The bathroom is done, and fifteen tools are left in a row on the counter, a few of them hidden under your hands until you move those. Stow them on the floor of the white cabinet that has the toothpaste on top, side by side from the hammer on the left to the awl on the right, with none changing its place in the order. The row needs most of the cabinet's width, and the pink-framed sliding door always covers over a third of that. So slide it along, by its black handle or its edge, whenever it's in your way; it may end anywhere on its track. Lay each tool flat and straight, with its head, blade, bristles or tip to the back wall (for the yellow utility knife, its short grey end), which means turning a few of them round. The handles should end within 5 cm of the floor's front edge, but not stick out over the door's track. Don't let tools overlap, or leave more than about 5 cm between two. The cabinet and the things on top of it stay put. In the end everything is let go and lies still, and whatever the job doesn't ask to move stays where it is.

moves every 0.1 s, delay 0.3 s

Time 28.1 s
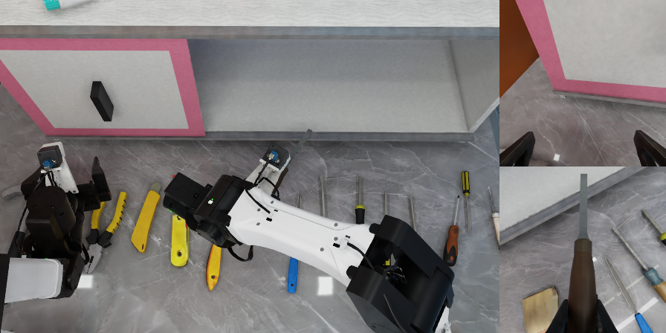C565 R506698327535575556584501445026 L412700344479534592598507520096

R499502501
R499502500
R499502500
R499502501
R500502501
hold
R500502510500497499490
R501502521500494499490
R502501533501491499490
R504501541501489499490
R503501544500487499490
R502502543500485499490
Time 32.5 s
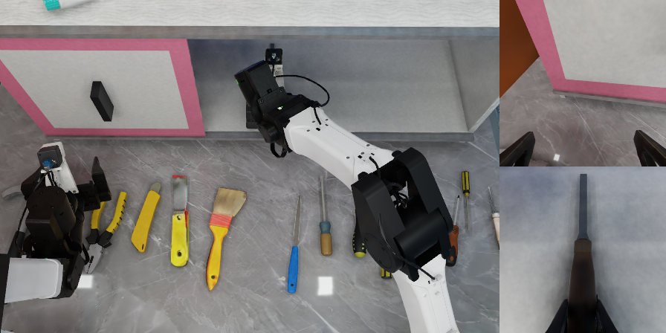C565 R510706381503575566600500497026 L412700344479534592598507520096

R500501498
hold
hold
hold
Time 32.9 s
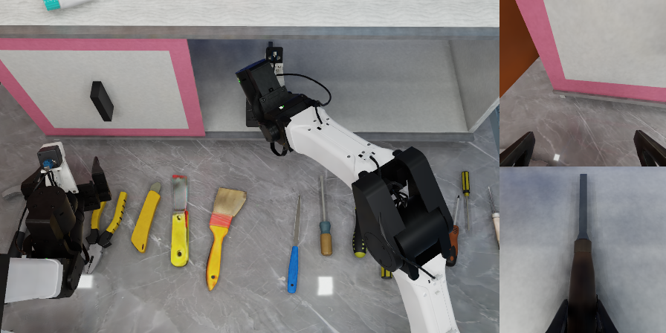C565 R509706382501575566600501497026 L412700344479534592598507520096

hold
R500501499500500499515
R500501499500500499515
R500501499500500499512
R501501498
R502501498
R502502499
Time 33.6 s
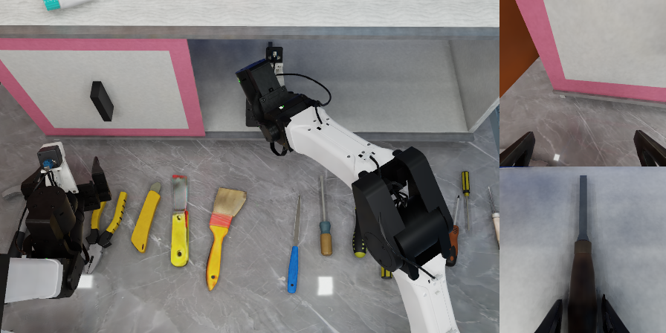C565 R509706382501575567600502497039 L412700344479534592598507520096

R502490499501500500500
R501479500503500501500
R500464498506500504500
R500448495509500505500
R500447481509500505500
R499451470508501505500
R497466473506500504500
R496480469504500503500
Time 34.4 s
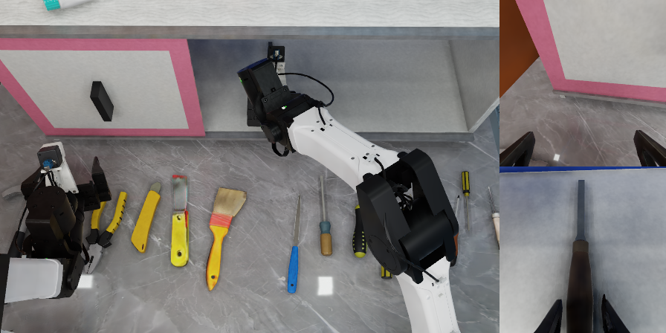C565 R510702381500573568600502497039 L412701344479534592598507520096

R499489466503501503500
R504494459501502502500
R502490458502503503500
R502487461502503503500
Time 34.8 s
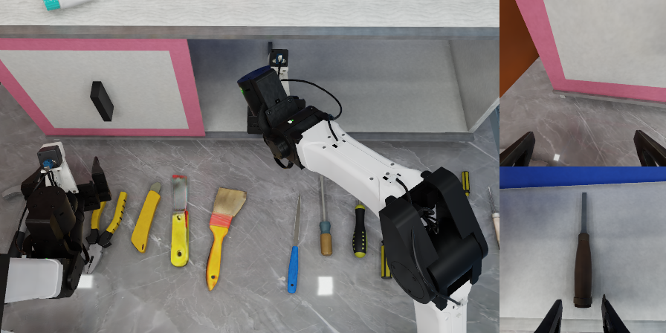C565 R510695371498571571600504498039 L412701344479534592598507520096

R504489461502504503500
R505493461501504503500
R507496459500504502500
R507498459500504502500
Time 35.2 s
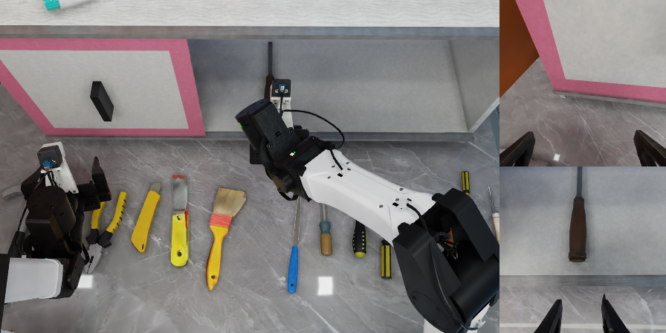C565 R511697356500573569600503497039 L412701344479534592598507520096

R508499458500504502500
R509500457500505501500
R510501457499505501500
R510502457499505500500
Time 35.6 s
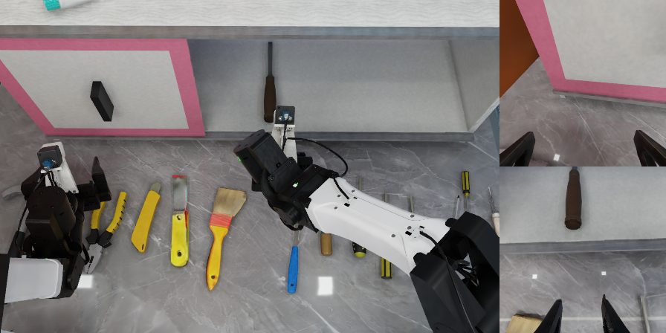C565 R512699344501574568600503496039 L412701344479534592598507520096

R512503456498505500500
R514504456498505499505
R515505456498505499505
R515505456498505499500
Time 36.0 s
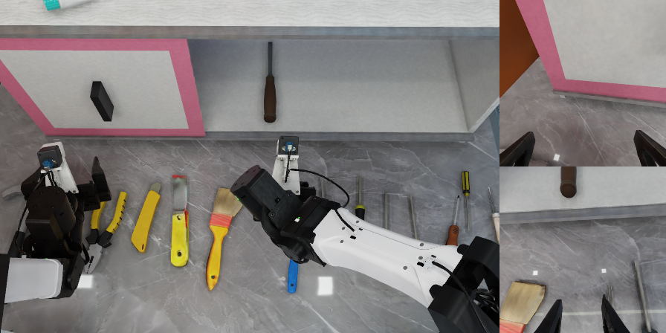C565 R513701331501575567600504494039 L412701344479534592598507520096

R515506455498505499500
R515506456497506498500
R517506458497506498500
R517509463498506498500
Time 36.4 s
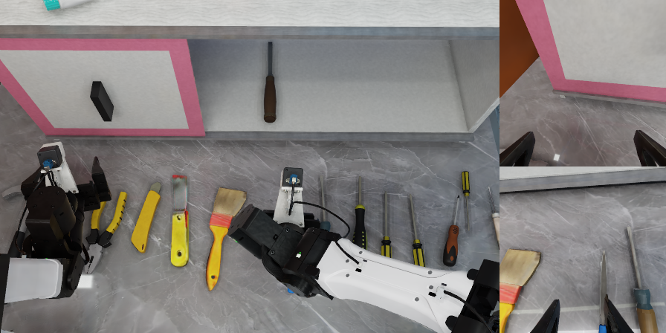C565 R514704315502576564600503493043 L412701344479534592598507520096

R518513467498506497500
R517516475499505497500
R515517482500505498500
R514514489500504497500
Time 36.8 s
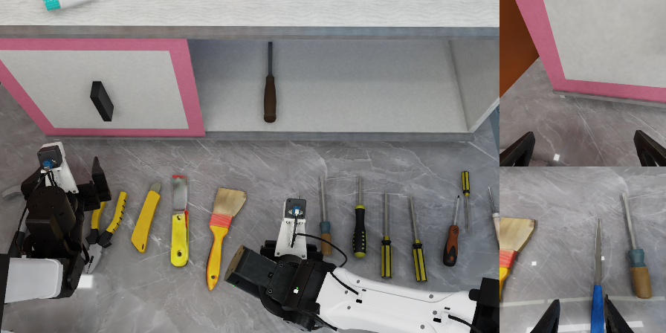C565 R515707305503578562600503491043 L412701344479534592598507520096

R510514493501503498500
R507512497501502498500
R507512497
R506510498
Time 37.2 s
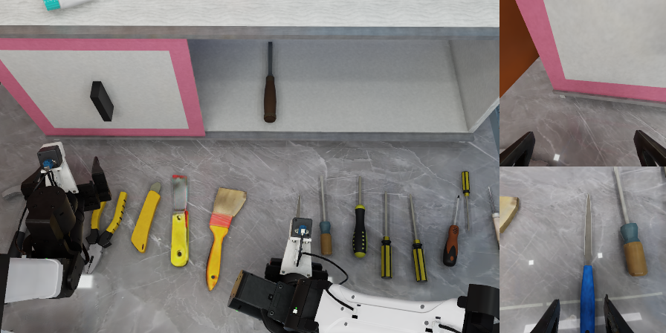C565 R518712299506579561599502488043 L412701344479534592598507520096

R506509498
R507509498
R508510498501501497500
R507510498501501497500
